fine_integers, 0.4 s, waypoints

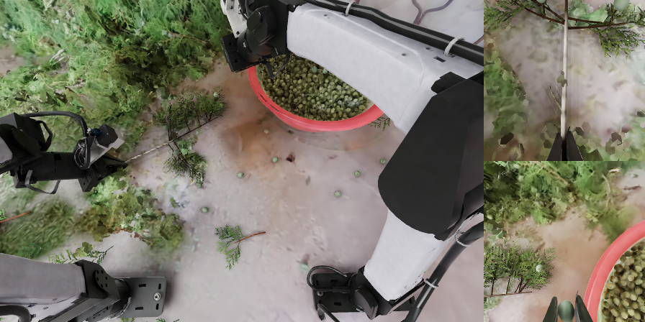R 480 -7 182, 56 28 -78, 44 -90 0, 13. L 286 287 32, 34 -55 -77, -84 -54 1, 3. Camera 50 -6 567, 41 -1 -91, -2 -100 0
47966,-743,18166,-27536,-6341,-9742,1350,28646,28665,3232,23430,-12773,8428,316

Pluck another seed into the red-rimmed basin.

49698,-12401,16971,-29078,-3411,-9073,1130,28640,28663,3211,23435,-12763,8422,0
